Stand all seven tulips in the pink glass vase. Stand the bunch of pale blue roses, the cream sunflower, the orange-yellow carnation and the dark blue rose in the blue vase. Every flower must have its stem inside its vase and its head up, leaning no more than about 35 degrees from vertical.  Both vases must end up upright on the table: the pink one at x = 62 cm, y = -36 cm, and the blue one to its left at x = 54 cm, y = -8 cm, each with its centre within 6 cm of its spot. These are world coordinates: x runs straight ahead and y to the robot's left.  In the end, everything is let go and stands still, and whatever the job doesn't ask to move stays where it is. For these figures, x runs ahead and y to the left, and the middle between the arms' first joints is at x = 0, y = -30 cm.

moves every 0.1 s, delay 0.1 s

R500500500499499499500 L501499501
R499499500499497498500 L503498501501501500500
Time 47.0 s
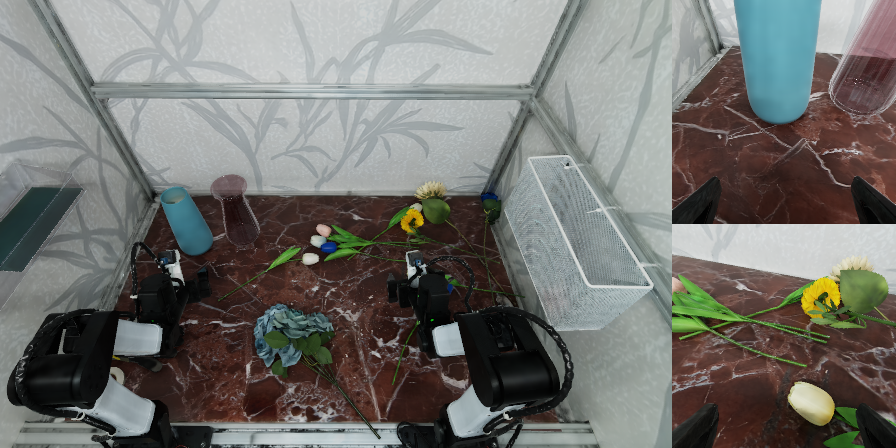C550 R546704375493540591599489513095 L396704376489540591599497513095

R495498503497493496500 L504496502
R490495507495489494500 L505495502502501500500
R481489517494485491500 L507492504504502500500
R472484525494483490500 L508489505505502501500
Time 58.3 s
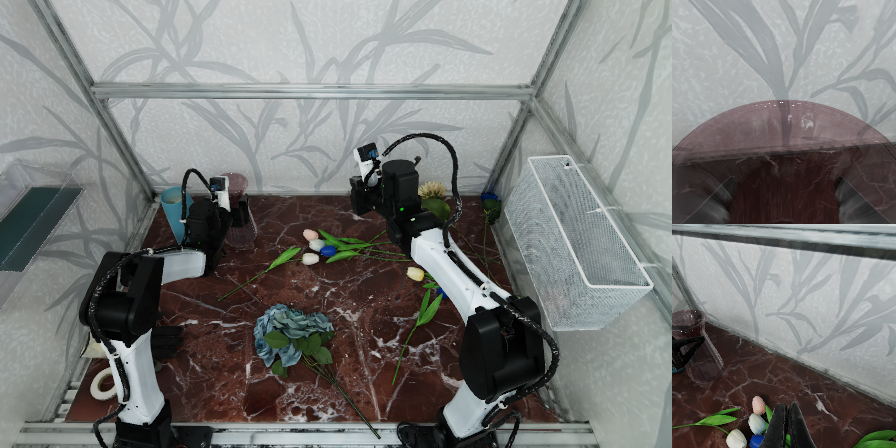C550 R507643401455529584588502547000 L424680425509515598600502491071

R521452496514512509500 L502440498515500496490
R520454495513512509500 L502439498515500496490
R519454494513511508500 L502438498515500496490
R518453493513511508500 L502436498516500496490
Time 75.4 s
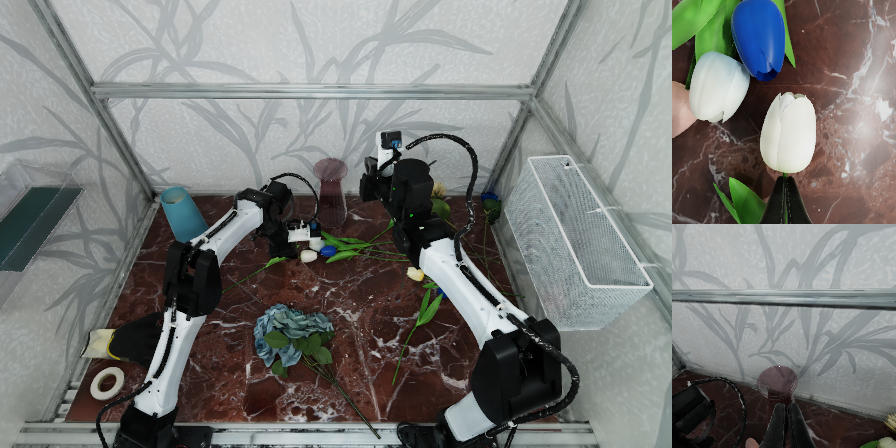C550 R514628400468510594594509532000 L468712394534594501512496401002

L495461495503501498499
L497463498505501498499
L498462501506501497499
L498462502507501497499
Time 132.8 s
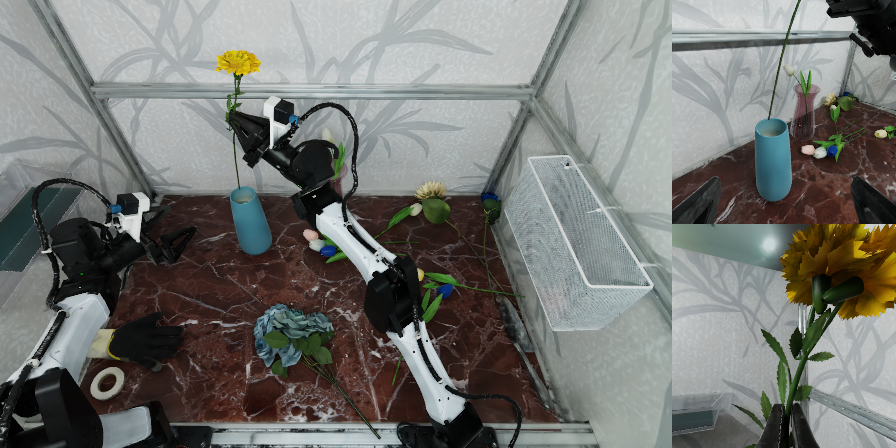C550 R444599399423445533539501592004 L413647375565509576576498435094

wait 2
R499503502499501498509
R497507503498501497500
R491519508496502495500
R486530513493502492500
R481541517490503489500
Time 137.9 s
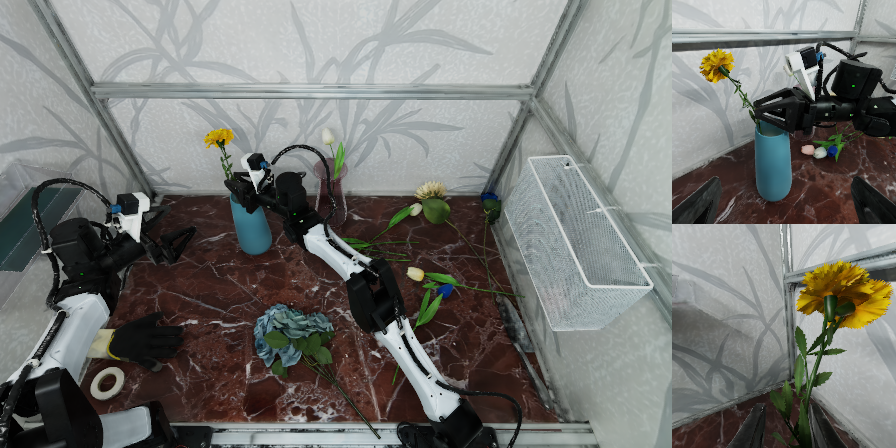C550 R429656414412489546545508589028 L413647375565509576576498435094

hold
R502498499
R504498498
R513499494
R522495489
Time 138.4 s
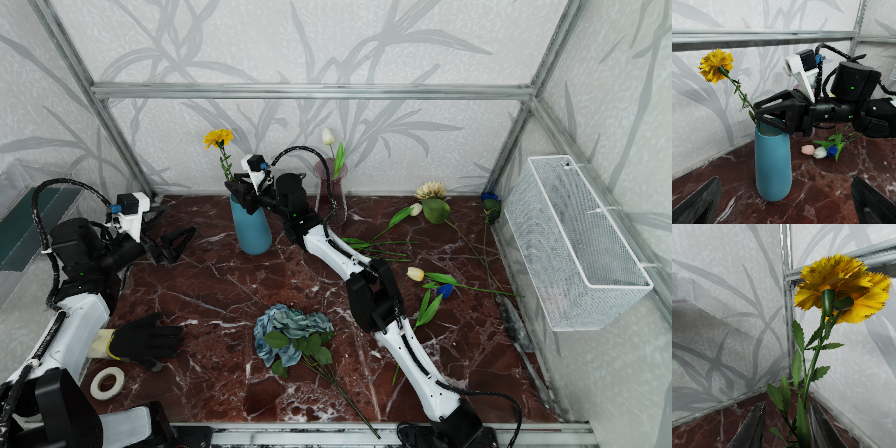C550 R429657414412489546546507589028 L413647375565509576576498435094

R533492484
R539487481
R535483483502499503500
R540482488504498500500
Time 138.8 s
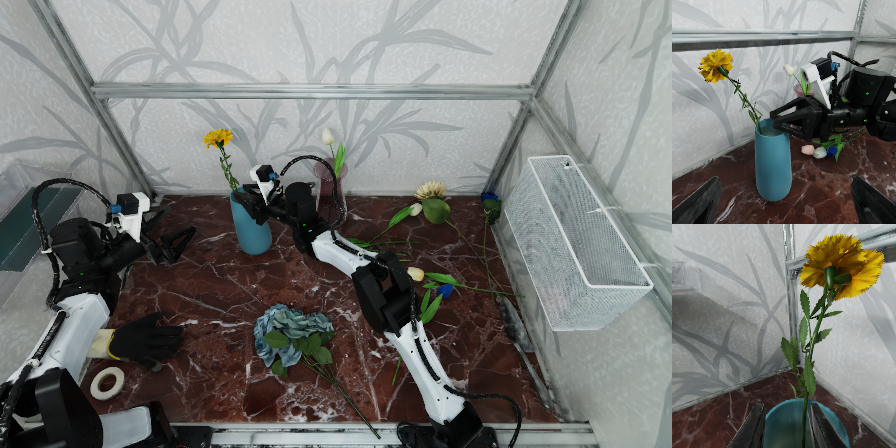C550 R437662407411494546545510589029 L413647375565509576576498435094

R543482490505497497500
R545483489506496495500
R546484490507495492500
R545489490508494490500
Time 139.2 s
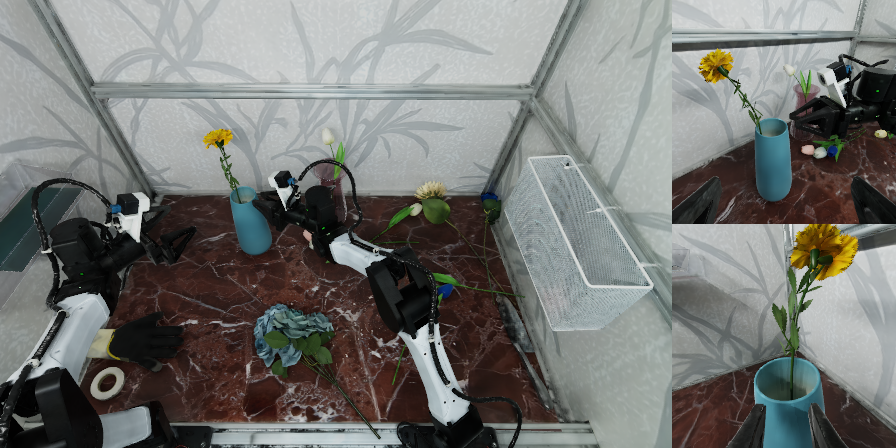C550 R449664405410500543543507590029 L413647375565509576576498435094

R542498490506493487500
R542507490505492485500
R542513490504491484500
R542516489503491484500
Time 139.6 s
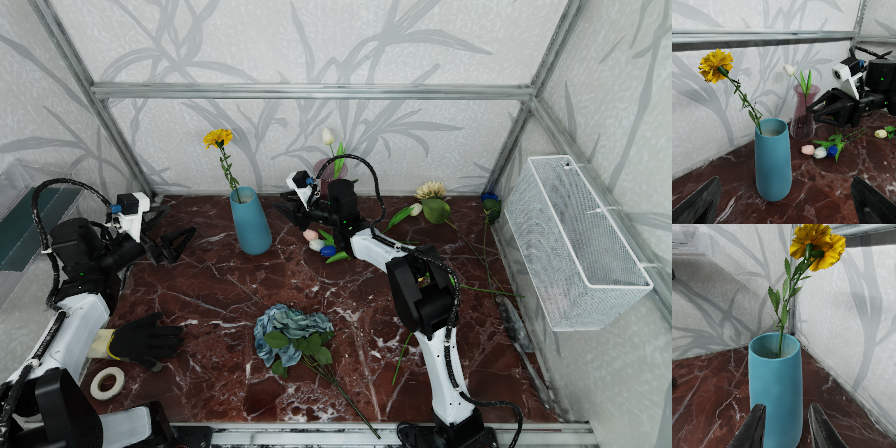C550 R462668404408510538538498592029 L413647375565509576576498435094

R542517488503491483500
R542518488503491483500
R540517487502491483500
R541518487502491483500
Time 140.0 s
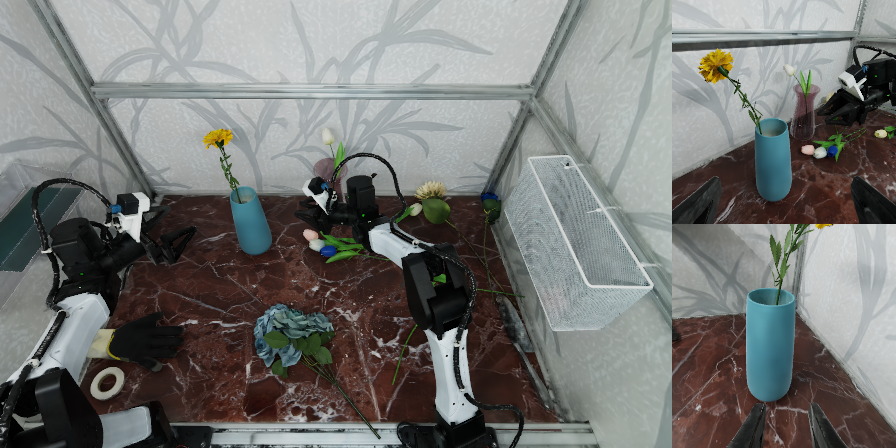C550 R474676404409525532531490595029 L413647375565509576576498435094

R541518488502490483500
R538513489503491484500
R538511491504490484500
R538517490502490482500
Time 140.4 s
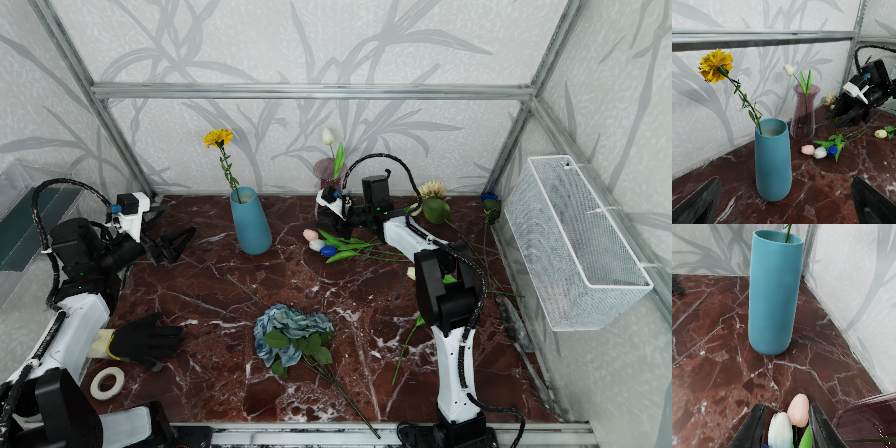C550 R486683403413540527523484596029 L413647375565509576576498435094

R533518489501490484500
R535528490499490482496
R536540490496491480500
R531541491495493482500
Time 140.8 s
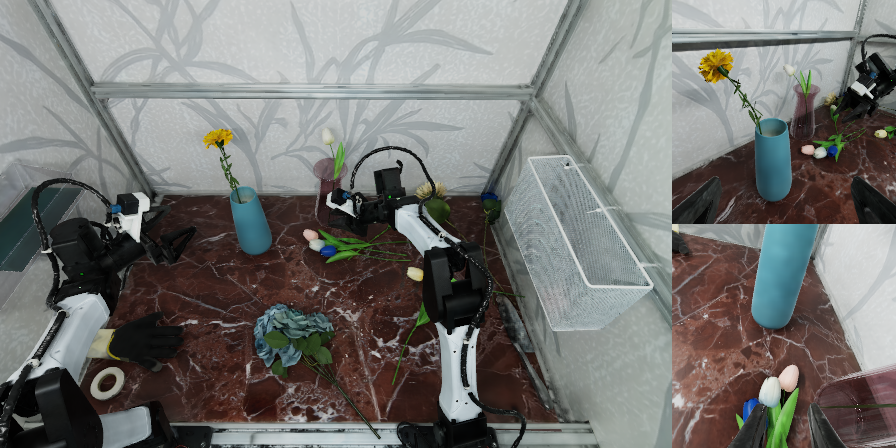C550 R495685403417552523510475596025 L413647375565509576576498435094

R530539490494493481500
R527533490495493482500
R525528492497494483500
R521522490496496487500
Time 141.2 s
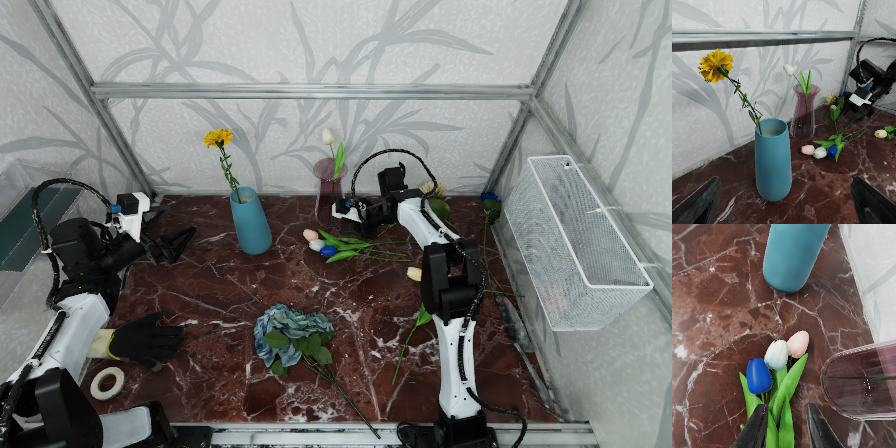C550 R501693403426565518500473596025 L413647375565509576576498435094

R520522490495496487500
R518520493495497487500
R517520495496497488500
R516520493495497488500
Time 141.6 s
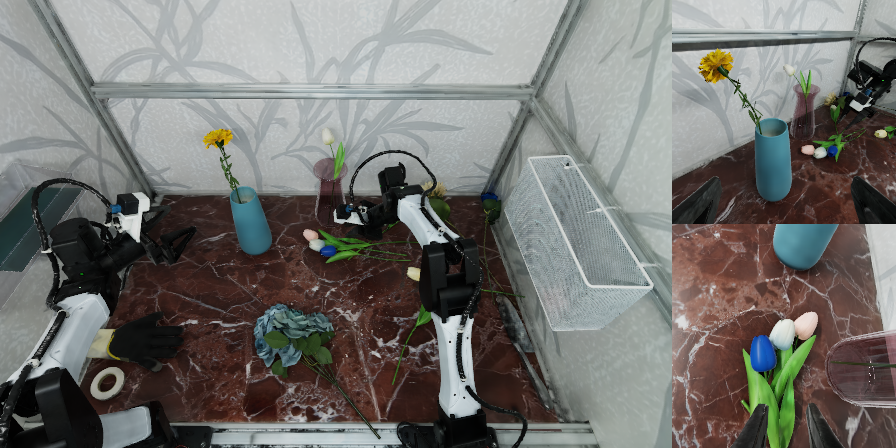C550 R504696403433572516493472596025 L413647375565509576576498435094

R514518492495497490500
R512518492495497488500
R510518491495496485500
R509519492495495483500
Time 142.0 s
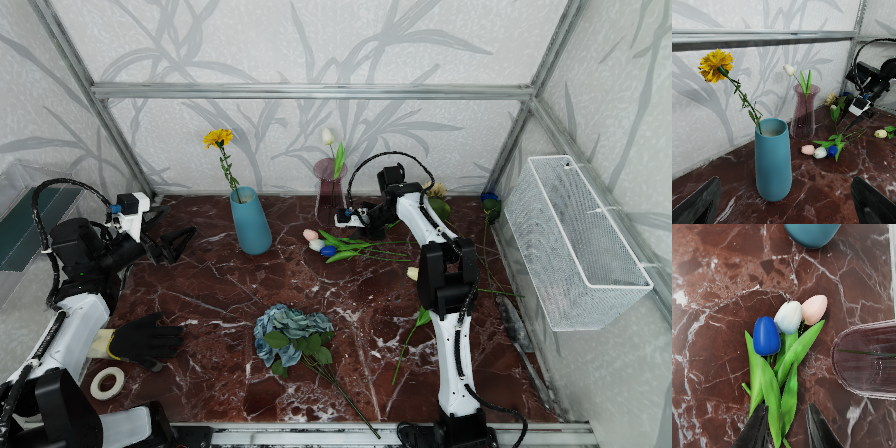C550 R507699403440579515487472595025 L413647375565509576576498435094

R508517491494496487500
R506515487493498491500
R507513486493499495500
R507510488493500497500
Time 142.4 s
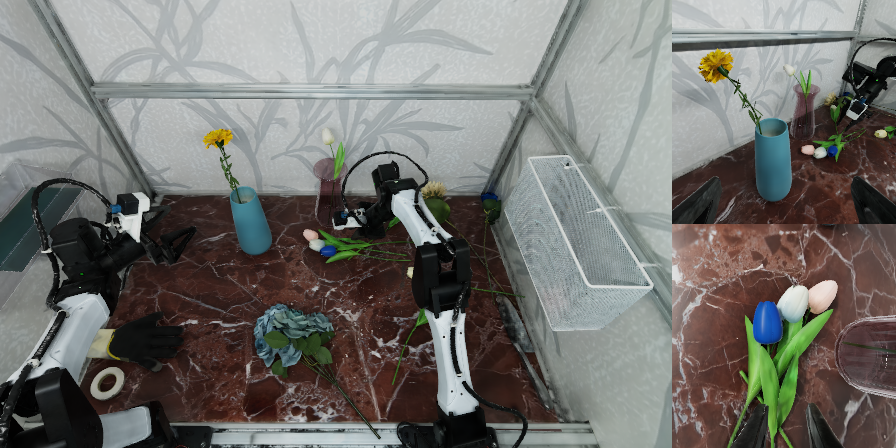C550 R508701404448584514482472594025 L413647375565509576576498435094

R505510489493500498500
R505509488493500498500
R504508491494500498500
R504507493496500499500
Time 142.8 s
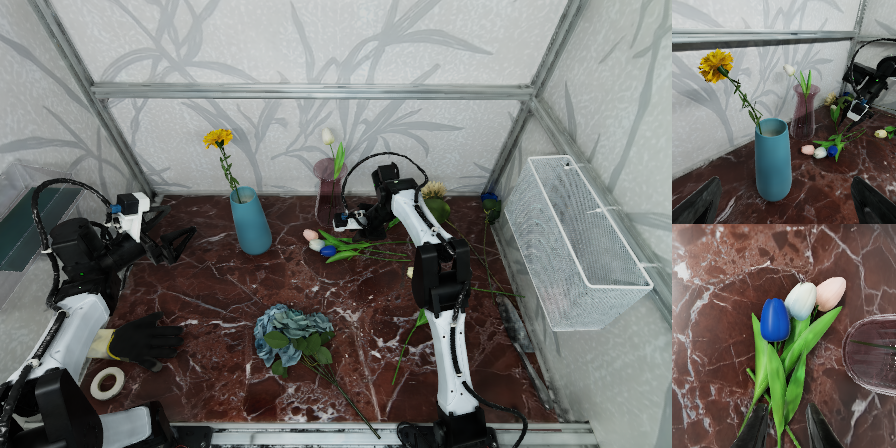C550 R509702402449585511481476595025 L413647375565509576576498435094

R502506496
R501503499
hold
hold
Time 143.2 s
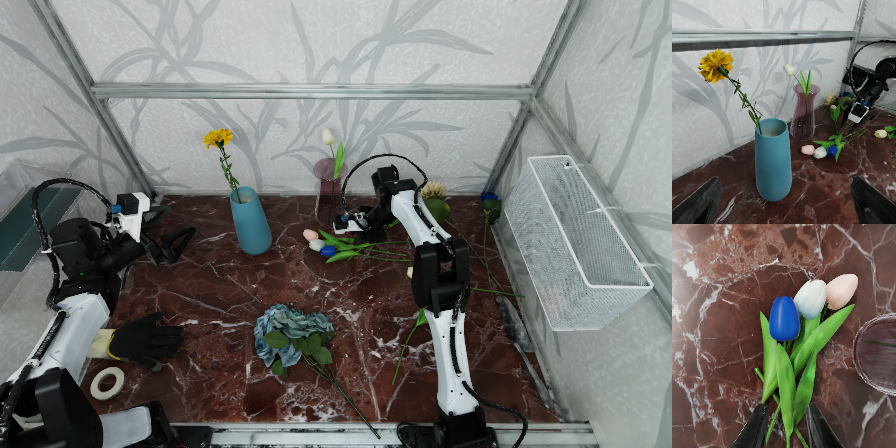C550 R509703401449586509481478596025 L413647375565509576576498435094

hold
R498501500499502500500
R497502501499504500500
R493504504497509499495
R490504507496514499495
R484503511495519499500
R480503513494523498500
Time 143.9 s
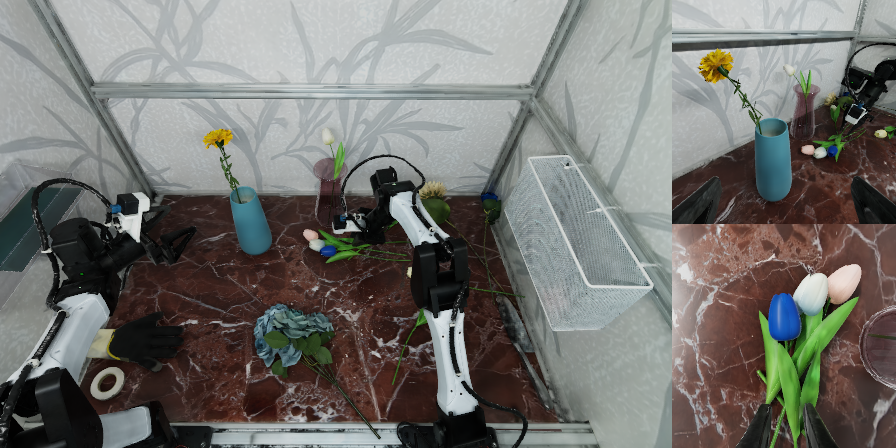C550 R508706401452587510490483598021 L413647375565509576576498435094

R479503516494526498500
R479501519494528498500
R480500519495529498500
R481501519495529498500
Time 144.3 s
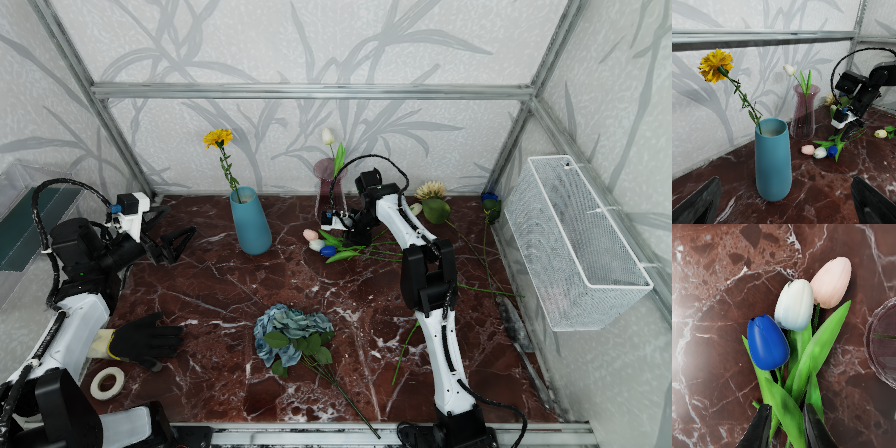C550 R501709404457589513512492599021 L413647375565509576576498435094

R483508515496522499500
R486513514498515499500
R491512510500509500500
R493509511502506500500
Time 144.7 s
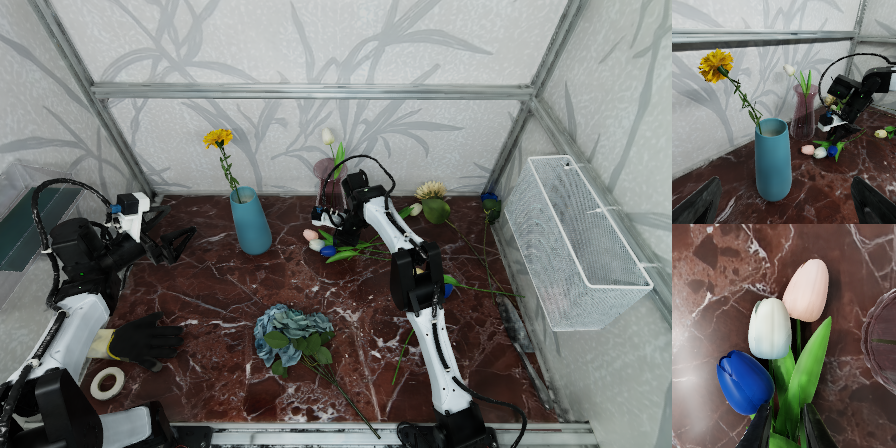C550 R497715406462591513527498596021 L413647375565509576576498435094

R492504511503504501500
R490504511504503501500
R490504510503502501500
R490502510504502501500
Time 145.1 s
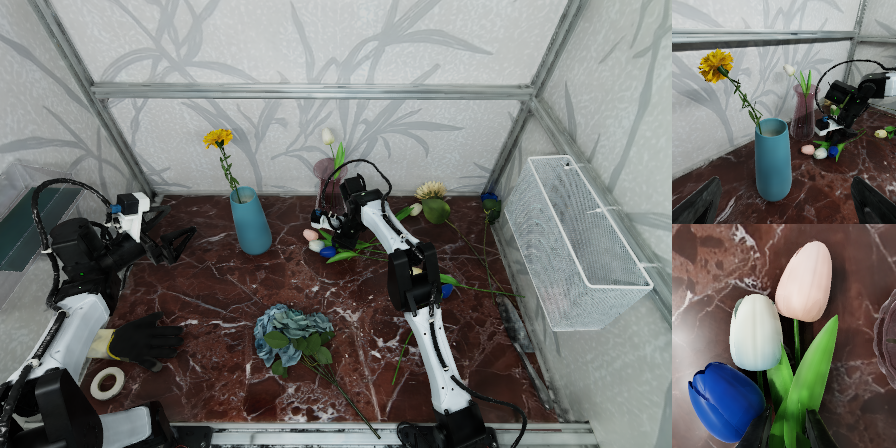C550 R496719407463592513530498596021 L413647375565509576576498435094

R491499510504501502500
R491498510505501502500
R491500510504501501500
R491500509504501501500
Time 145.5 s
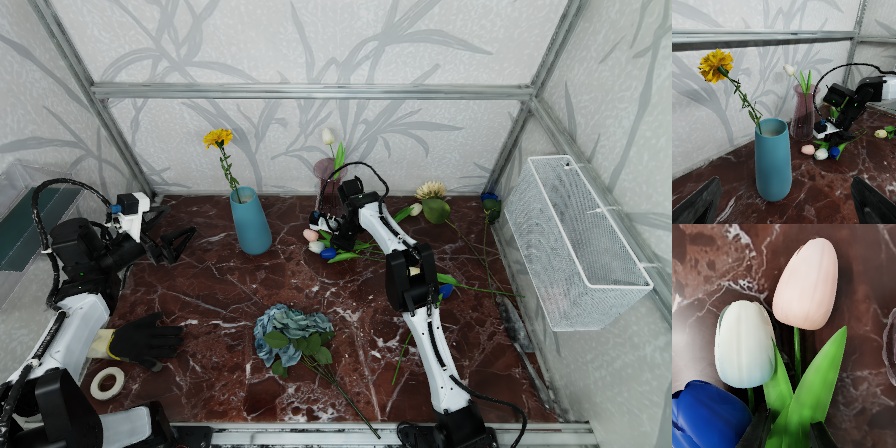C550 R495720407462592514530498595021 L413647375565509576576498435094

R492499508503501501500
R494500506503501501500
R494500506
R494500505
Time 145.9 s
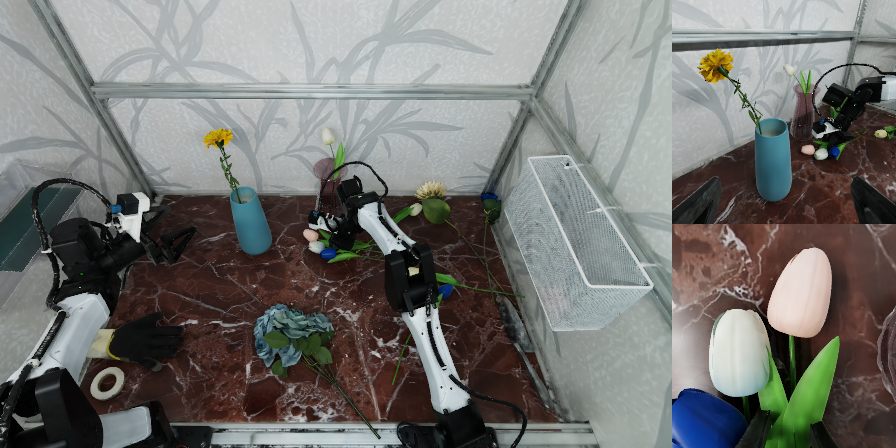C550 R494720408462591515530497595021 L413647375565509576576498435094

R495500504
R496500503
R498500502
hold
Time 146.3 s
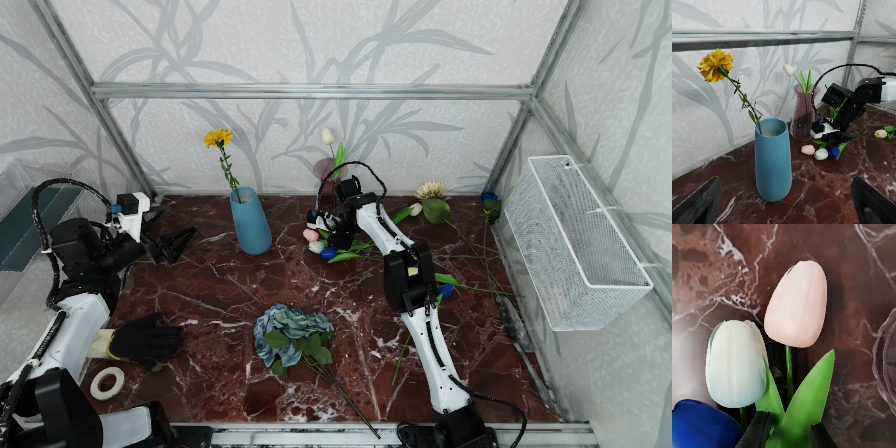C550 R493720409461591517530495595021 L413647375565509576576498435094

hold
hold
hold
hold
R501500500499500500480
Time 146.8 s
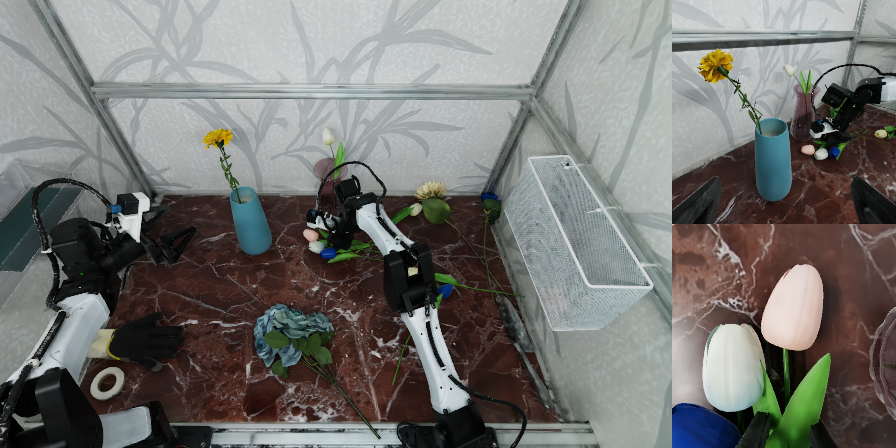C550 R493720410461591518531495595021 L413647375565509576576498435094

R501501500499500500480
R501500500500500500494
hold
hold
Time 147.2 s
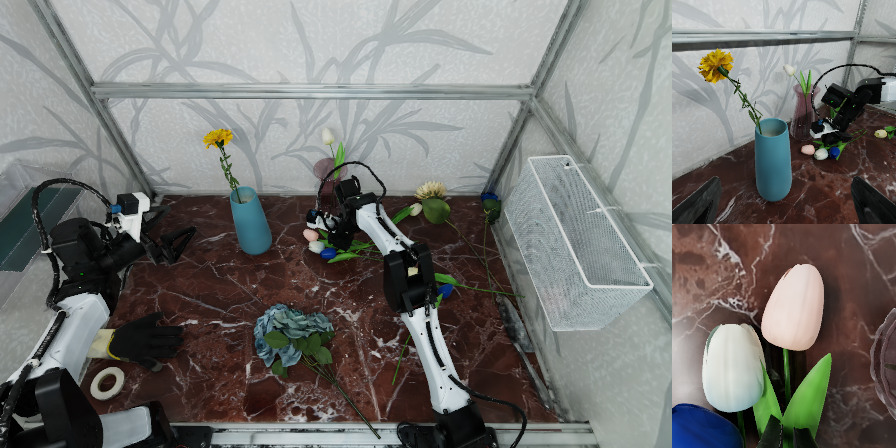C550 R493720410461591517531495595003 L413647375565509576576498435094

hold
R500498500
R500496500
R501490499
R501482499
R501467494
R502453490
R503440486
R502423485504500501499
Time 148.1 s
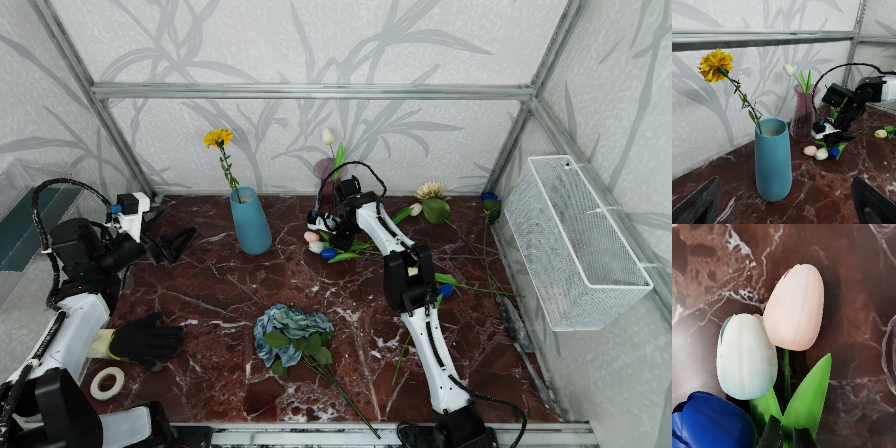C550 R494719406463592513531499595003 L413647375565509576576498435094

R500427489506500502499
R498440494506500503499
R497458497505500503499
R497469499504500502499
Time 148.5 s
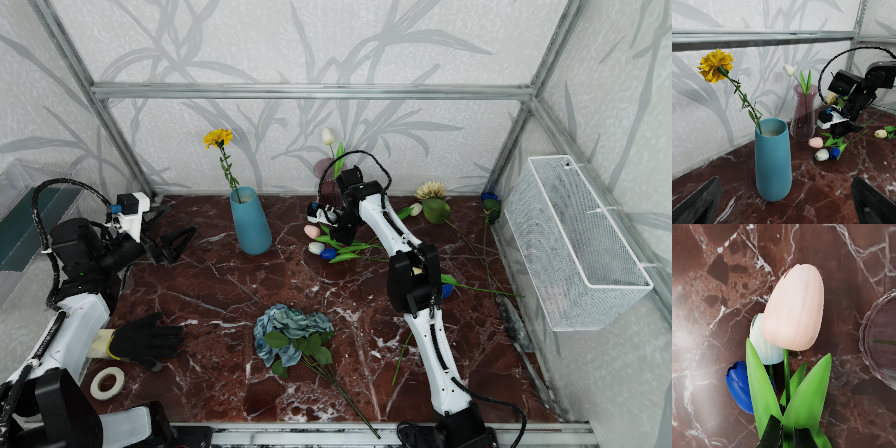C550 R495708404463592514531498595003 L413647375565509576576498435094

R497471500505500502499
R496471502506500503499
R496474502505500503499
R497477502504500502499
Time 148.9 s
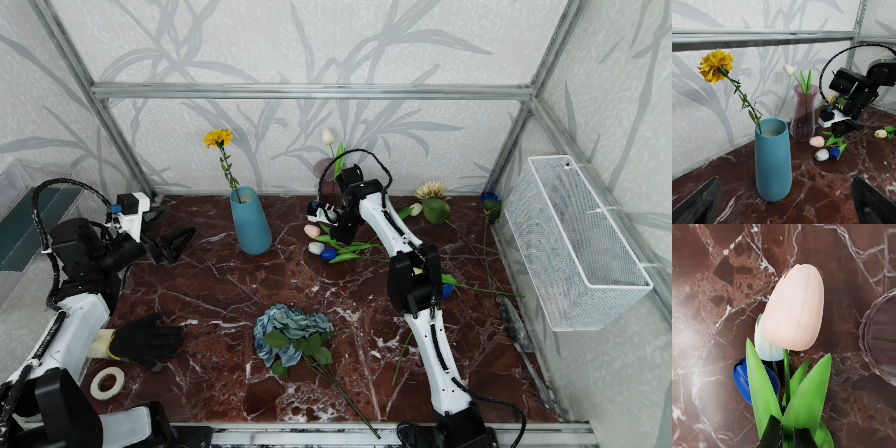C550 R494704403463592515531497595003 L413647375565509576576498435094

R498486501
R499494501
hold
R500502499
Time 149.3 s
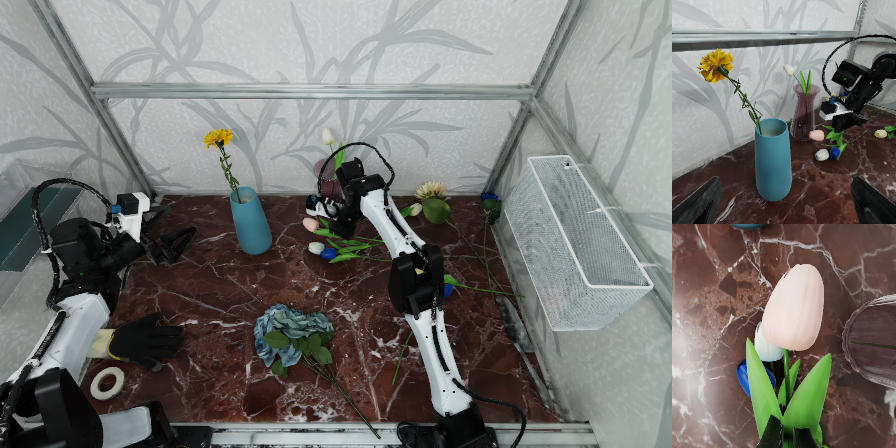C550 R494700404462591517531495595003 L413647375565509576576498435094

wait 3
R499497501501500502499
R500492502502501504499
R500479504505503509499
R500466506507504513499
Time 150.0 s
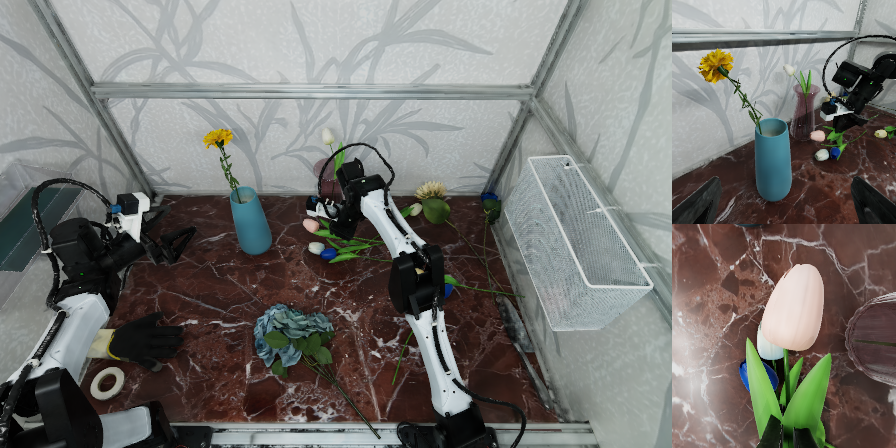C550 R494700403461591517532496595003 L413647375565509576576498435094

R499450511511506519499
R499439516513507523499
R501437518514508526499
R500438519514508527499
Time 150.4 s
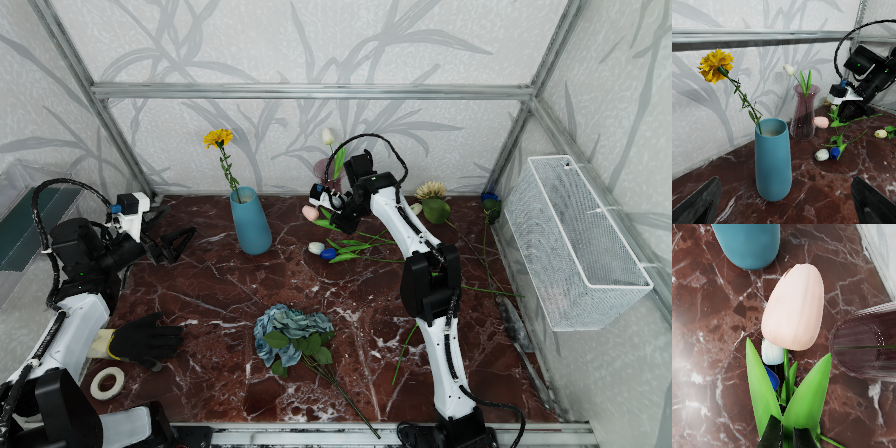C550 R494684404448580529539492592003 L413647375565509576576498435094

R498440518513508527499
R497440518514508527499
R497438518514508527499
R499436518514508527499
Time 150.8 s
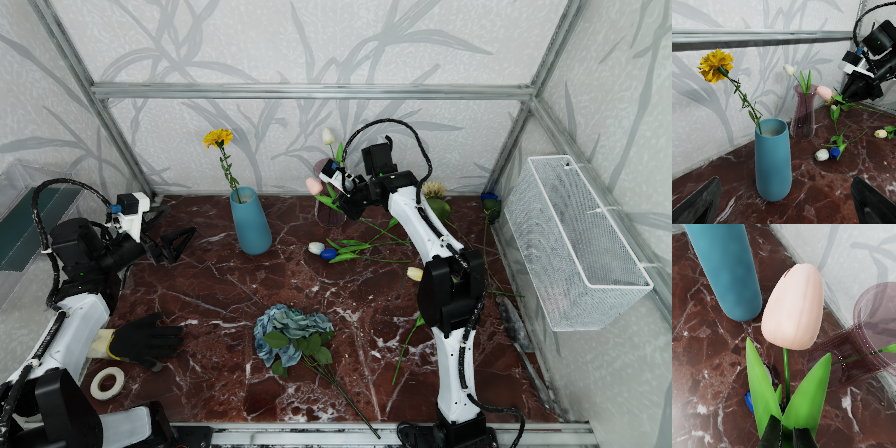C550 R494667407434562542549493587003 L413647375565509576576498435094

R500433519515508527499
R501432518515508527499
R502432517515508527499
R503431516516508527499
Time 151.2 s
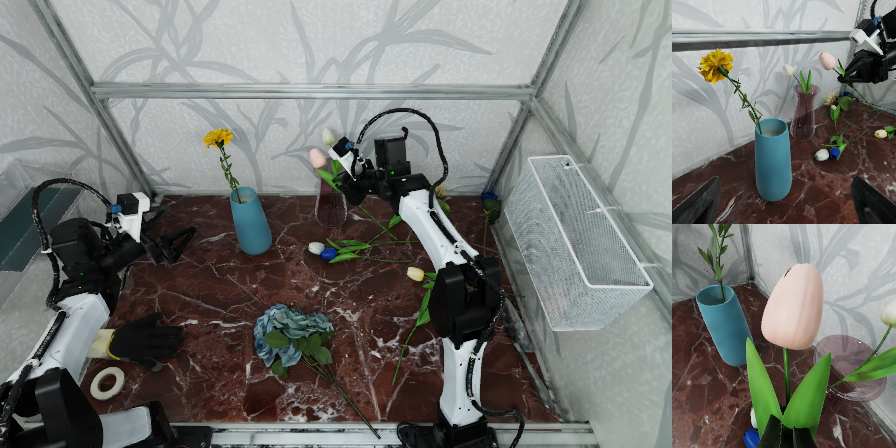C550 R494649410426540555558496581003 L413647375565509576576498435094

R504430516516509527499
R505429516516509527499
R507428515517510527499
R509428515517510527499
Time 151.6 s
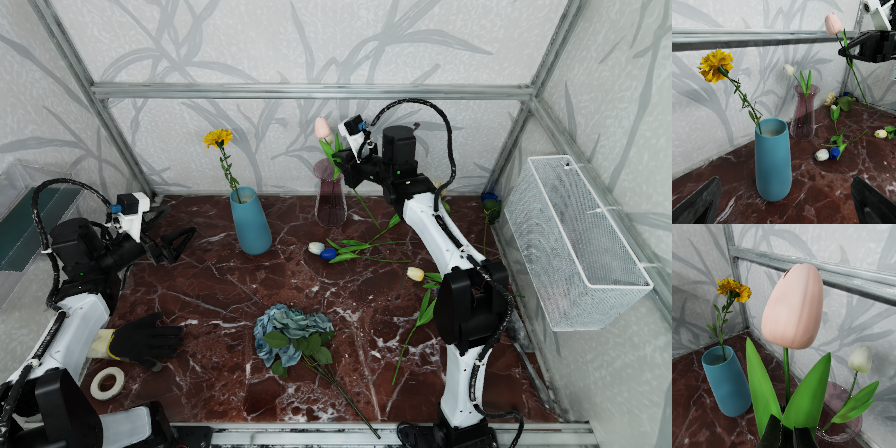C550 R493631414424514563564502577003 L413647375565509576576498435094

R509428514516511527499
R511427513516512527499
R510427516517512527499
R508428517519512527499
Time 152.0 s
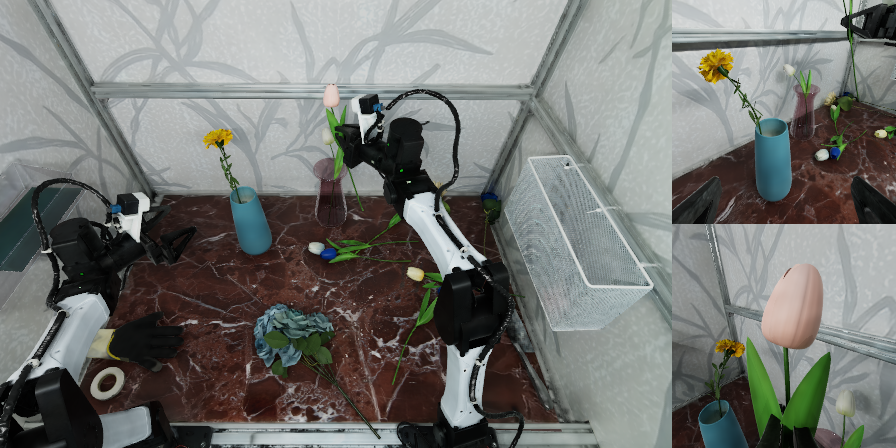C550 R496612416430489570570508571003 L413647375565509576576498435094

R501454527519509522499
R497487537516507517499
R495513543511505512499
R497523537505504508499
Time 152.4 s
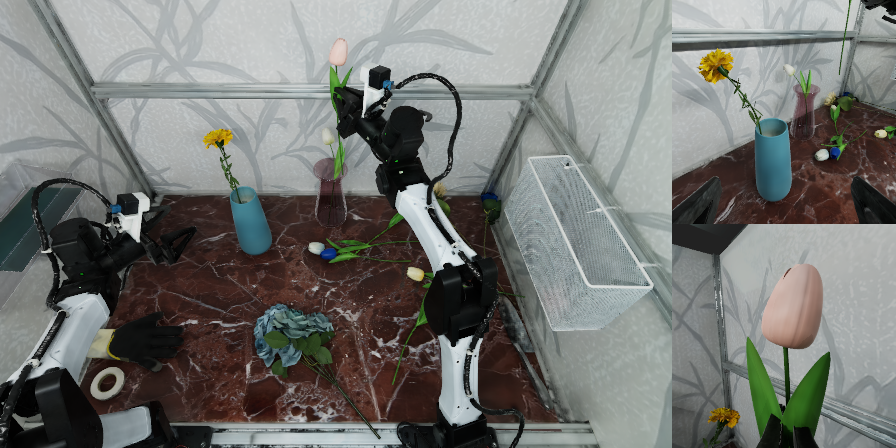C550 R494597422437462568571507570003 L413647375565509576576498435094

R498518529505504506499
R500506520508504506499
R500499516510504506499
R499505517508503505499
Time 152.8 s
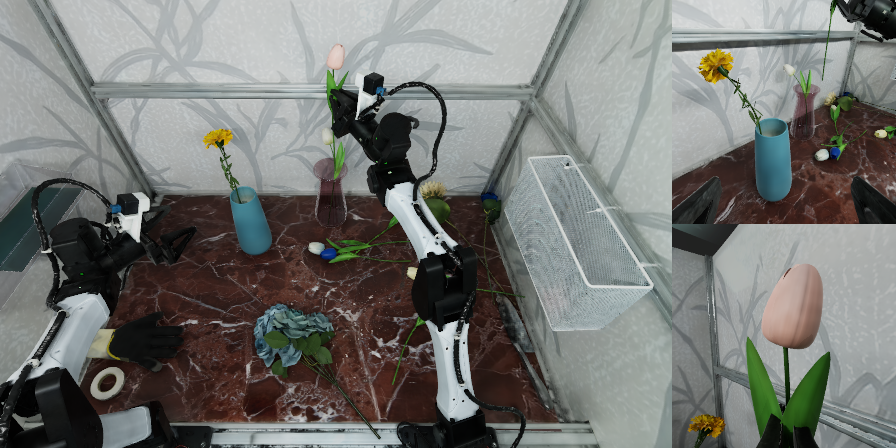C550 R493599427439457566572506570003 L413647375565509576576498435094

R499514520505503504499
R498519522503503504499
R498522522503503504499
R498521522502503504499
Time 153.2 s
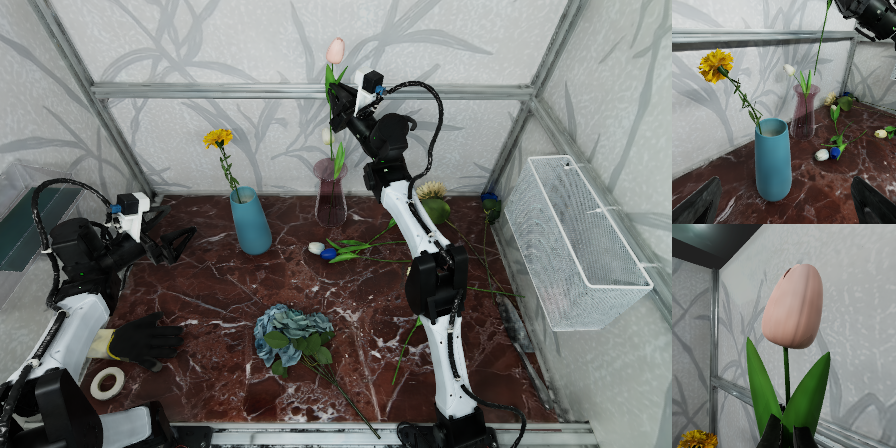C550 R492598429440451563571503570003 L413647375565509576576498435094

R499520519501503503499
R500518516500503502499
R501518514499503502499
R501517513499503502499
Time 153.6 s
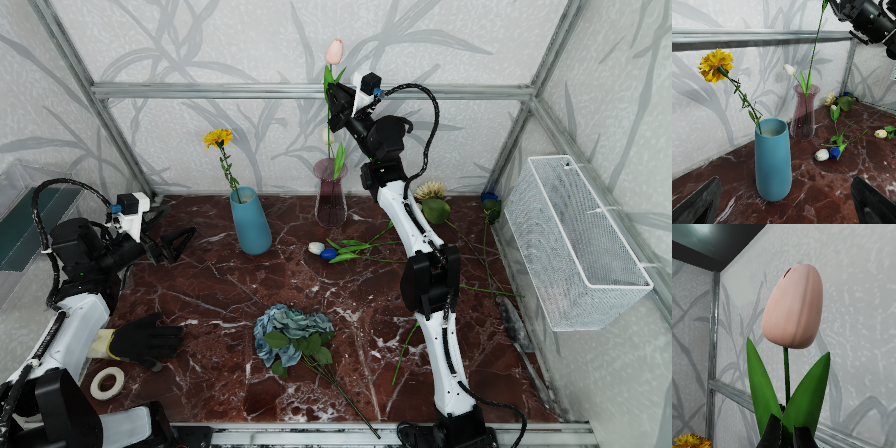C550 R492598431440449562571502570003 L413647375565509576576498435094

R501520514498503502499
R501520514498503502499
R500519513498503501499
R500515511
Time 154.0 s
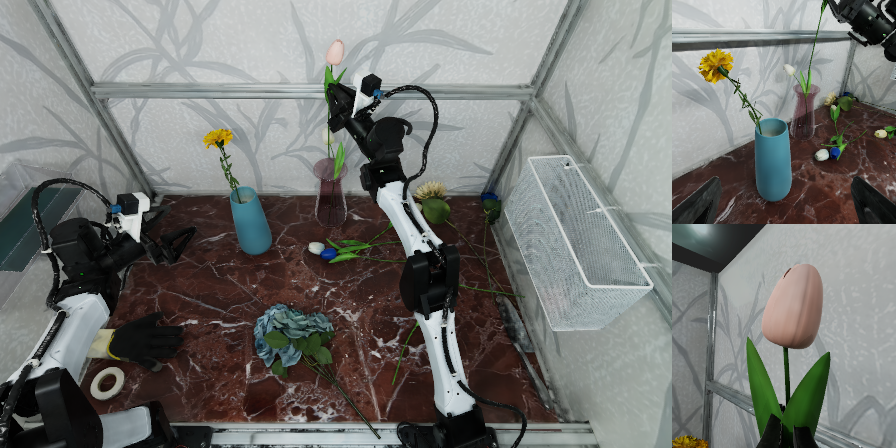C550 R492601433442449563572503569003 L413647375565509576576498435094

R500507505
hold
R501493496
R501493496
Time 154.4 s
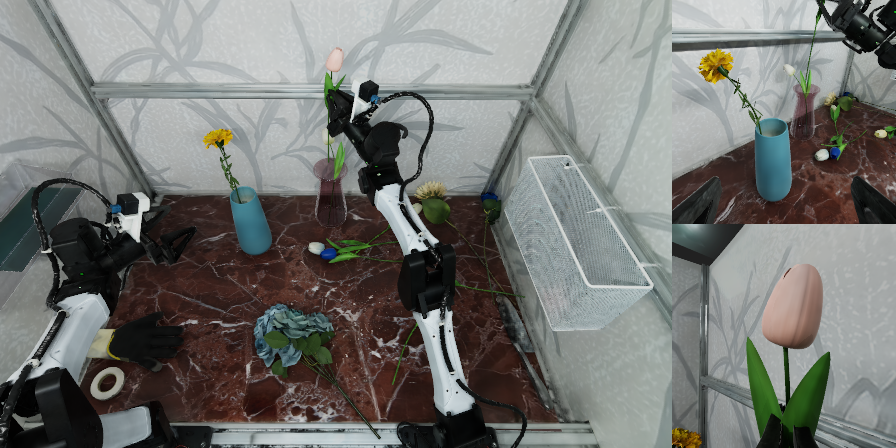C550 R492605435443450565573505568003 L413647375565509576576498435094

R501494496
R501494497
R501495497
R501495497
R501495497
R501495497
R501495497
R500499499500499500509
R499502501499499499500
R496513505496499497500
R494523510494498496500
R491537515490498494500
R488549520488498493500
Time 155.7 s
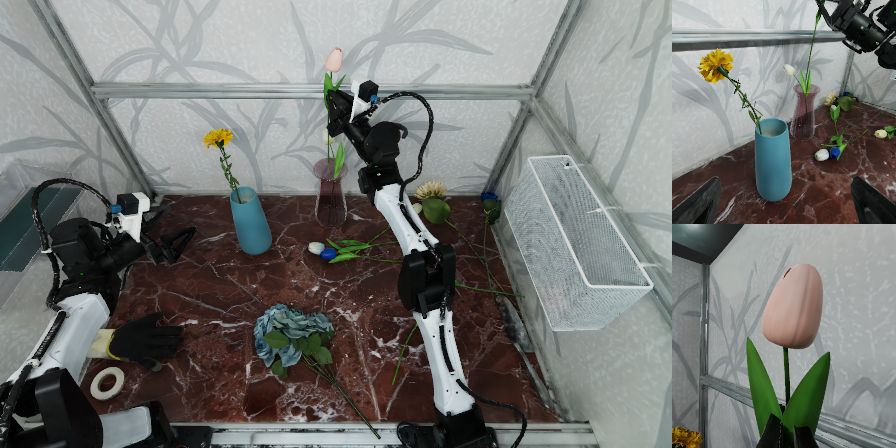C550 R491606435442451565573505568003 L413647375565509576576498435094

R489550520488498493500
R488559521488498493500
R488570522488498492500
R488572522488498493500
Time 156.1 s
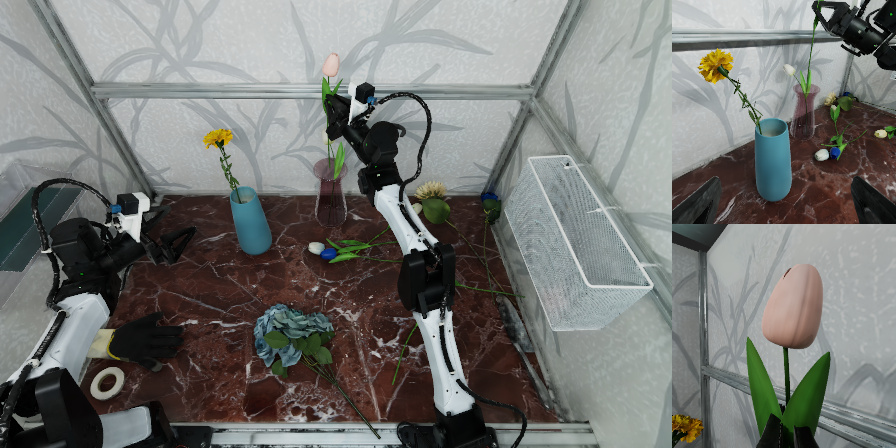C550 R490613438440458568573506568003 L413647375565509576576498435094

R490572519487499490500
R491569515487499488500
R493558511489499489500
R496551507487498486500
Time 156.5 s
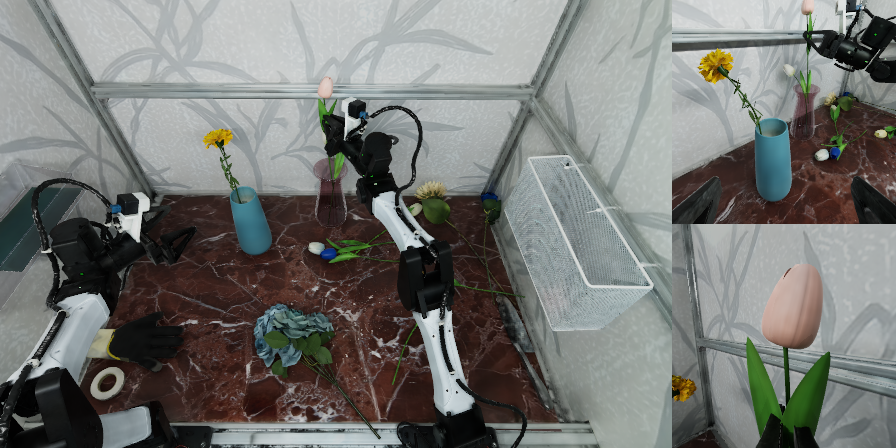C550 R487631442436472572573508568003 L413647375565509576576498435094

R498543503486498484500
R500542500483498481500
R501540497482498480500
R502537495482498479500
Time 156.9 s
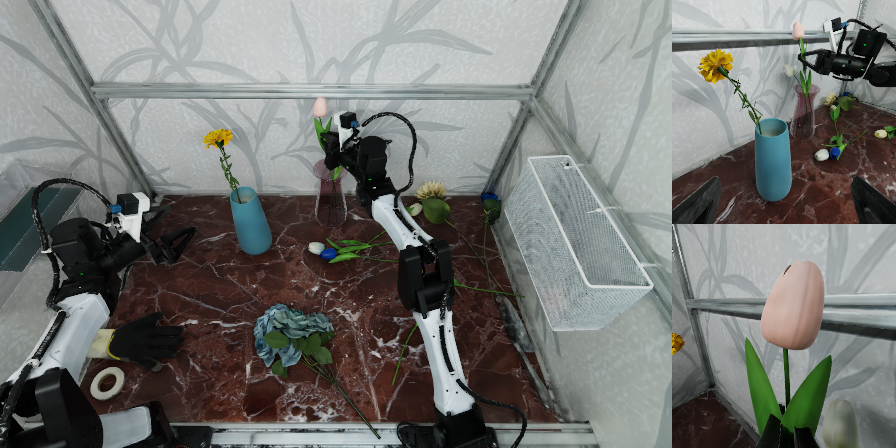C550 R486645443433493574574506567003 L413647375565509576576498435094

R503535495482498479500
R504524495487498484500
R504524496488498486500
R504533498487498487500
